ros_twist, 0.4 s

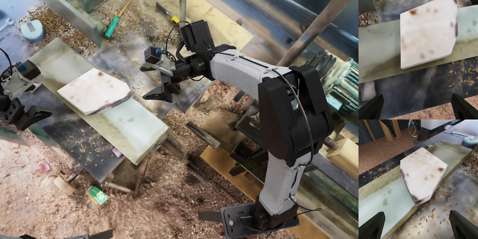R 402 -21 102, 4 88 -46, 100 -6 -3, 88. L 382 258 104, 26 -55 -80, -89 -46 2, 91. Camera 57 1 729, 33 -14 -93, -17 -98 9

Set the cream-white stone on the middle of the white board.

right_twist: {linear: {x: 0.001, y: 0.000, z: 0.002}, angular: {x: 0.00, y: 0.00, z: 0.00}}
right_gripper: {position: 0.088}
left_twist: {linear: {x: 0.001, y: 0.000, z: 0.000}, angular: {x: 0.00, y: 0.00, z: 0.01}}
left_gripper: {position: 0.092}
